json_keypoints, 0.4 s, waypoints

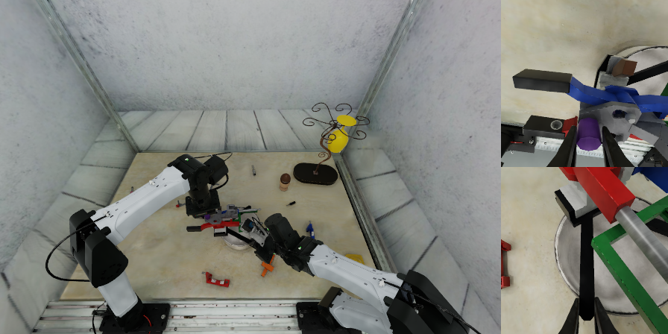R 206 -65 84, 33 62 -71, 88 -48 0, 15. L 269 92 172, 1 1 -100, 26 -97 0, 21. Camera -55 -55 792, 66 -1 -75, -1 -100 0
{"right": {"points": [165.8, -139.6, 169.3, 190.5, -57.1, 84.0, 221.2, -73.7, 84.0]}, "left": {"points": [267.9, 91.4, 292.3, 273.9, 72.4, 172.2, 263.3, 111.9, 172.4]}}

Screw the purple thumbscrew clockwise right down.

{"right": {"points": [165.8, -139.6, 169.4, 197.1, -60.5, 84.2, 214.7, -70.0, 84.1]}, "left": {"points": [268.8, 91.4, 290.1, 266.1, 77.1, 170.0, 271.3, 107.2, 170.2]}}
